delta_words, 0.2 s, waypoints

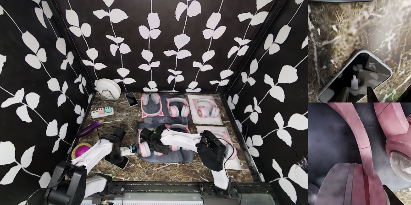R 53 846 321, 11 98 15, 96 -7 -26, 57. L -200 857 267, 0 100 -1, 27 -1 -96, 30. Camera 897, 1 77 64, 100 -2 0

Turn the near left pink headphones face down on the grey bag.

R left 4 down 9 away 2 tipaway 0 close 40 L left 1 down 8 away 6 tipaway 1 close 1
